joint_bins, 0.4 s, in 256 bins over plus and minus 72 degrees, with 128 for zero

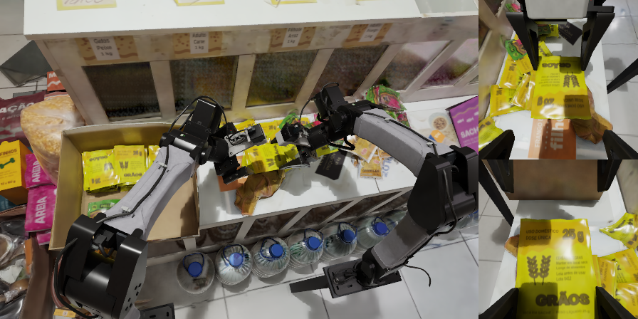R joints 8 104 77 -51 -47 -82, 345 -132 128, 2 75 -66, 100 4 8, 75. L joints -33 105 83 -31 35 43, 336 -24 165, 9 -74 -67, -100 -6 -7, 91. Camera 19 134 815, 42 -19 -89, -21 -97 11

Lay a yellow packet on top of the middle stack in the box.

128 128 128 128 128 128 195 126 130 123 142 128 122 255
